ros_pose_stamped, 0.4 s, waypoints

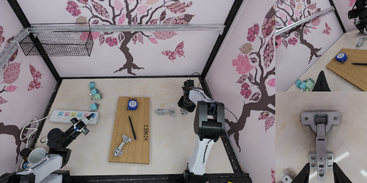R 428 -373 33, 21 -15 -97, -59 -81 0, 42. L 286 182 207, 75 -65 9, -52 -68 -51, 0. Camera -118 -52 883, 63 0 -77, -2 -100 -1
right_pose: {position: {x: 0.4283, y: -0.3729, z: 0.0327}, orientation: {x: 0.943, y: -0.307, z: 0.125, w: 0.038}}
right_gripper: {position: 0.0423}
left_pose: {position: {x: 0.2857, y: 0.1824, z: 0.2066}, orientation: {x: 0.545, y: -0.396, z: 0.736, w: 0.063}}
left_gripper: {position: 0.0000}

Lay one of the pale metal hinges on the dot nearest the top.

right_pose: {position: {x: 0.4297, y: -0.3740, z: 0.0170}, orientation: {x: 0.945, y: -0.305, z: 0.116, w: 0.039}}
right_gripper: {position: 0.0421}
left_pose: {position: {x: 0.2857, y: 0.1824, z: 0.2064}, orientation: {x: 0.545, y: -0.396, z: 0.736, w: 0.063}}
